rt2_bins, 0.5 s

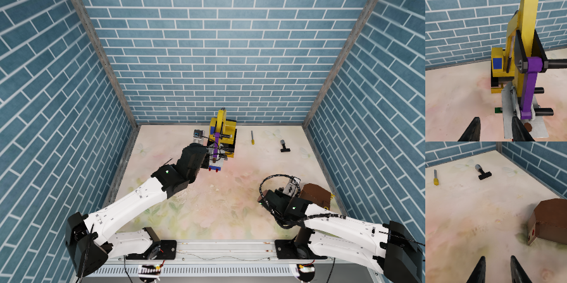R 210 -271 123, 75 -41 -51, -48 -88 -1, 29. L 316 104 295, 90 -18 -41, -20 -98 -1, 36. Camera -130 62 874, 64 -1 -77, 0 -100 1

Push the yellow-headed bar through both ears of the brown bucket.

0 130 100 104 126 126 95 178 128 128 128 128 128 128 156
